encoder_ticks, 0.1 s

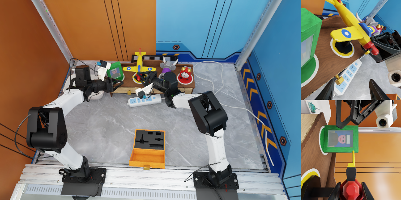R joints 29 125 75 52 -32 -91, 468 67 196, 48 88 2, -3 -1 100, 30. L joints -1 95 61 0 50 -3, 427 173 190, 52 -77 -38, -59 -64 49, 54. Camera -134 -26 905, 54 4 -84, 4 -100 -2
2381,3472,2902,2639,1688,1017,30,2038,3129,2737,2043,2613,2009,54

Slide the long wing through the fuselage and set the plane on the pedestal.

2383,3477,2902,2622,1690,1019,0,2038,3129,2737,2043,2613,2009,54
